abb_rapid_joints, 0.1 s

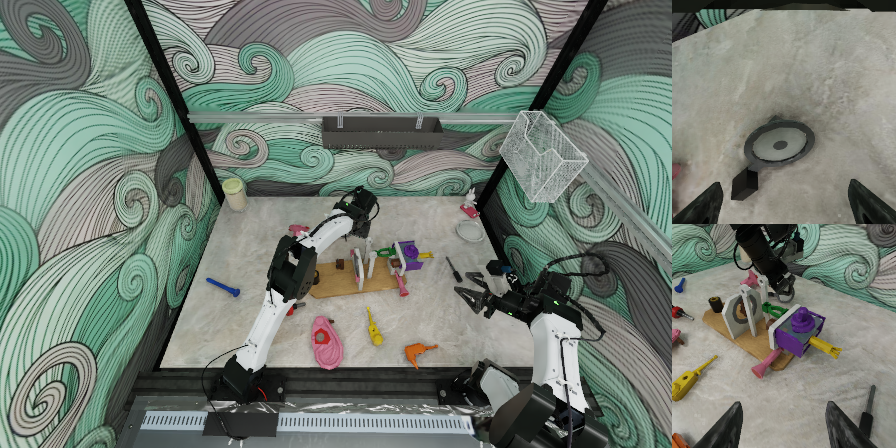R joints -35 53 38 -50 -67 -63, 230 -276 194, 66 66 -36, 71 -71 0, 59. L joints -34 141 127 -48 -22 -15, 520 30 81, 57 7 -82, -17 -96 -21, 93. Camera -132 66 861, 65 1 -76, 1 -100 0
T_ROB_R: MoveAbsJ [-35.3,53.4,37.8,-49.7,-66.5,-62.9], vmax, fine, tool0;
T_ROB_R: g_MoveTo 58.9;
T_ROB_L: MoveAbsJ [-34.1,141.5,127.0,-48.1,-22.1,-14.8], vmax, fine, tool0;
T_ROB_L: g_MoveTo 93.0;

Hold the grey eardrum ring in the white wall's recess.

T_ROB_R: g_MoveTo 59.8;
T_ROB_L: MoveAbsJ [-34.4,142.7,126.8,-46.9,-24.6,-15.6], vmax, fine, tool0;
T_ROB_L: g_MoveTo 94.0;
